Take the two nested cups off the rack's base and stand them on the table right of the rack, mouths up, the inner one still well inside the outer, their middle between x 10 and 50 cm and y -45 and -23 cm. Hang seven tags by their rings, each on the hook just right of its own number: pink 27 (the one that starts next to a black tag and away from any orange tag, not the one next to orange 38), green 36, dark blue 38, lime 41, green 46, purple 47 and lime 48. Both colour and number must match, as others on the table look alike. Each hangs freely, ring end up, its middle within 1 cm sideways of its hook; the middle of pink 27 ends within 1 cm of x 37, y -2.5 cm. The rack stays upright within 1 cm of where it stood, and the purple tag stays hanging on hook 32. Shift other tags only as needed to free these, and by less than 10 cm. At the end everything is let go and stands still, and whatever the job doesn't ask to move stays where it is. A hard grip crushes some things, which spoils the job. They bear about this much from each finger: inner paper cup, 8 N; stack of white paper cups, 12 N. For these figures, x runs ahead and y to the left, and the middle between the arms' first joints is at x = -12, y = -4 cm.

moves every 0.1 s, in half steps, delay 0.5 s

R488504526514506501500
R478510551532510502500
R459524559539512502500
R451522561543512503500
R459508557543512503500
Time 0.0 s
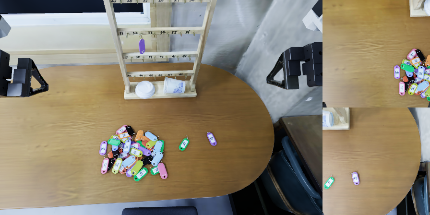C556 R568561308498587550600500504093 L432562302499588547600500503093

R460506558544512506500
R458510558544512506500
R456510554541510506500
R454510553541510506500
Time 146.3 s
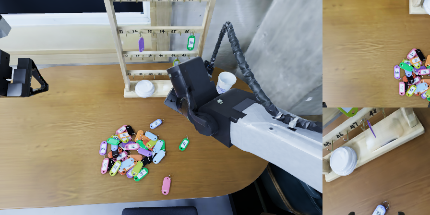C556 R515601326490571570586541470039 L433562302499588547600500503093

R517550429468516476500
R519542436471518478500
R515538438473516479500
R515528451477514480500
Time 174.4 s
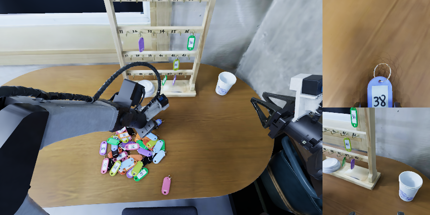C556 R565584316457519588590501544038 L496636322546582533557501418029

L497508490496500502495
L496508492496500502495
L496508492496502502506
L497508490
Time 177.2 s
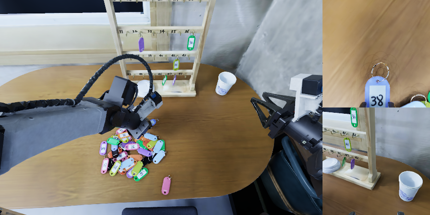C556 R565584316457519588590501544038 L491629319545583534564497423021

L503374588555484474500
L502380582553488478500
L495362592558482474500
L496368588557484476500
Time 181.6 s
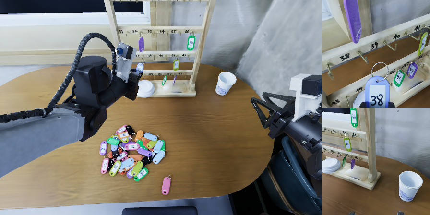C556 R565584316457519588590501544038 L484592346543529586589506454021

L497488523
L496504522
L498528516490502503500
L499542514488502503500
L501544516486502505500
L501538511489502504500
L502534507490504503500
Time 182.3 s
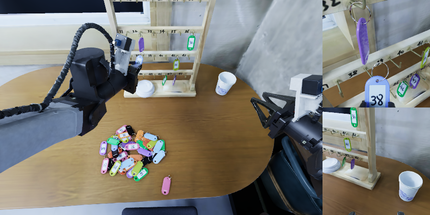C556 R565584316457519588590501544038 L483585349542524588589507455021

L503534502490504503500
L503536502490504503500
L504536501489502504500
L503536502489502504500
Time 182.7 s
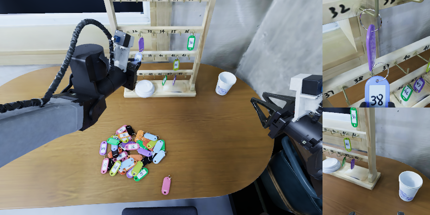C556 R565584316457519588590501544038 L483586351541525588589507456021

L503530500492502504500
L503520500495502504500
L501508498
hold
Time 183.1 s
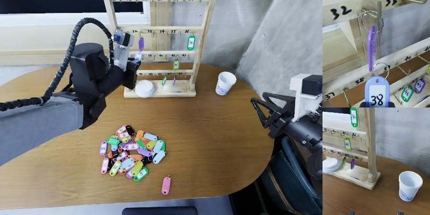C556 R565584316457519588590501544038 L482586352542525587589507455021

hold
hold
hold
L500500500
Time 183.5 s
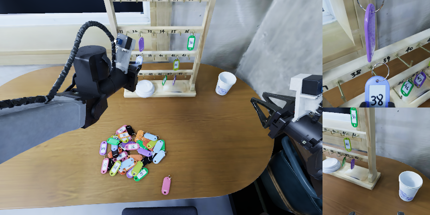C556 R565584316457519588590501544038 L483590352542529586589506455021

L500502500501500498500
L500508500
L500514500
L500518500
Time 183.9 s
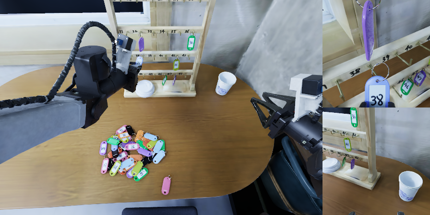C556 R565584316457519588590501544038 L483590352542530586589506454021

L500522497
L498524496
L499520494
L498514496
L498508496
L498508496
L499510494
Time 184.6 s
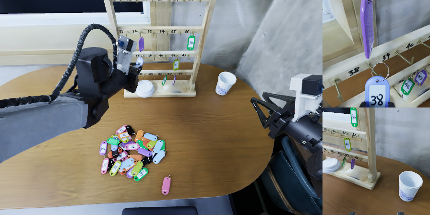C556 R565584316457519588590501544038 L483592352542529586589506454021

L498510493
L498510496
L500504497
hold
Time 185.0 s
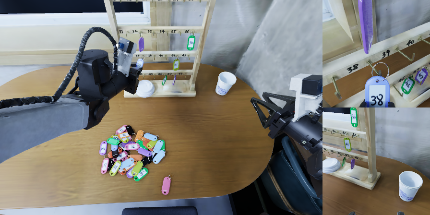C556 R565584316457519588590501544038 L483593352542529586589506454021

hold
hold
hold
L498500499498500499518
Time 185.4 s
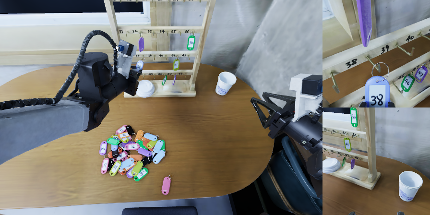C556 R565584316457519588590501544038 L483594352542529586589506454021

L498500499498500499518
L497500480498500499512
L497500462
L478498453502488497500
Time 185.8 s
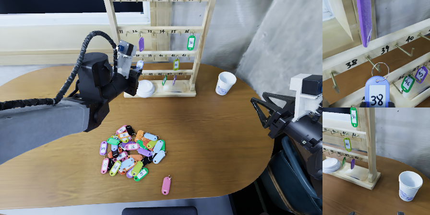C556 R565584316457519588590501544038 L483594352542529586589507454021

L461480455512474494500
L462496473511470496500
L469518491505470496500
L471520508505468494495
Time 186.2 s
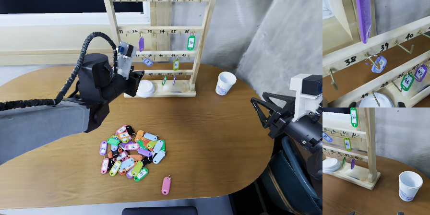C556 R565584316457519588590501544038 L482597349542532585589505454039

L471518515508464493495
L461534518505458494493
L459540517503456492495
L462538513503460492500
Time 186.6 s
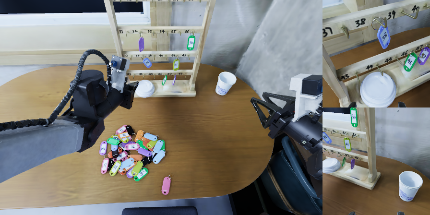C556 R565584316457519588590501544038 L477600343534531589593504463039

L470532510502468494500
L481522508502476497500
L488518506501482498500
L495518504500486500500
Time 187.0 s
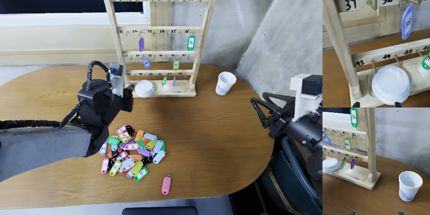C556 R565584316457519588590501544038 L472608345518531593598502481030

L496516502500488500500
L496514502500490500500
L498514503500492500500
L499514502499492502500
